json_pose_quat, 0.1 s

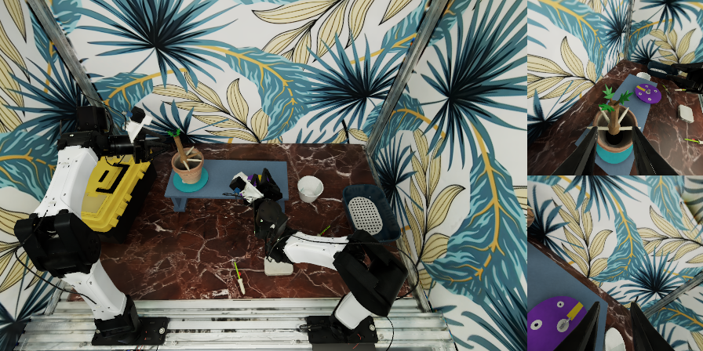R 377 -66 266, 99 6 8, -1 -72 70, 39. L 454 231 324, 44 -83 -35, -88 -48 3, 41. Camera -115 -56 882, 62 -2 -78, -1 -100 2
{"right": {"position": [0.377, -0.066, 0.266], "rotation": [0.255, 0.620, 0.276, 0.689], "gripper": 0.039}, "left": {"position": [0.454, 0.231, 0.324], "rotation": [0.300, 0.712, -0.412, 0.483], "gripper": 0.041}}

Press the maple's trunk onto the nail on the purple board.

{"right": {"gripper": 0.040}, "left": {"position": [0.461, 0.222, 0.320], "rotation": [0.297, 0.713, -0.412, 0.483], "gripper": 0.040}}
